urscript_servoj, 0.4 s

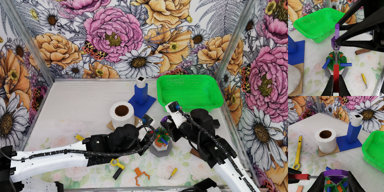R joints 22 45 46 -29 -16 -8, 247 -152 256, 69 58 -44, 65 -76 0, 38. L joints -69 82 62 -12 -17 -11, 200 -82 230, 57 -66 -49, -76 -65 1, 8. Camera -145 -50 876, 65 -1 -76, -2 -100 0
servoj([0.3879, 0.7898, 0.8100, -0.4979, -0.2791, -0.1395]) # right
rq_move(151) # right
servoj([-1.2042, 1.4226, 1.0899, -0.2075, -0.3023, -0.1847]) # left
rq_move(232) # left

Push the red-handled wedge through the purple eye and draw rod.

rq_move(255) # right
servoj([-1.1918, 1.4499, 1.1161, -0.2160, -0.2881, -0.1780]) # left
rq_move(255) # left
